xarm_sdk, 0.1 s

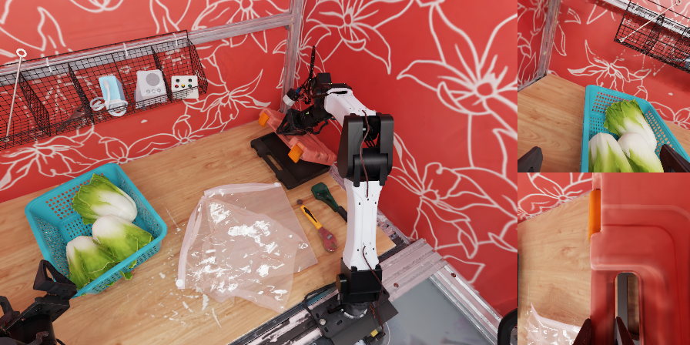R 506 -405 146, 53 49 -69, 3 -83 -56, 19. L 284 293 214, 99 15 -3, 15 -92 36, 94. Camera -88 2 742, 59 -32 -75, -47 -88 1
right.set_servo_cartesian([505.9, -405.1, 145.9, -141.0, -27.1, -18.0])
right.set_gripper_position(175)
left.set_servo_cartesian([283.7, 293.3, 214.1, 94.0, -68.8, 94.7])
left.set_gripper_position(850)

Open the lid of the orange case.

right.set_servo_cartesian([508.5, -413.6, 153.9, -135.2, -25.4, -19.1])
right.set_gripper_position(75)
left.set_servo_cartesian([283.7, 293.3, 214.3, 93.9, -68.8, 94.8])
